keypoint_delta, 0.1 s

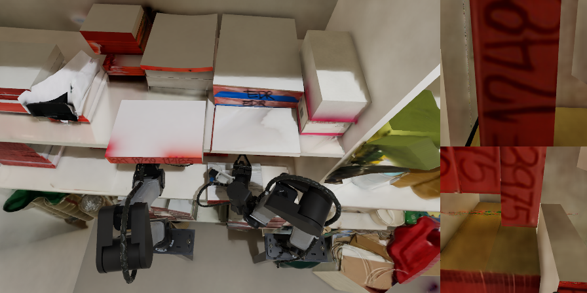R 90 773 373, 10 10 99, -2 -99 10, 58. L -156 663 472, 30 0 95, 1 100 -1, 33. Camera 887, 1 87 48, 100 -1 0

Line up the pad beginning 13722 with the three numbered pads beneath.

R479501515512490500513499496 L500494500499456501500522499
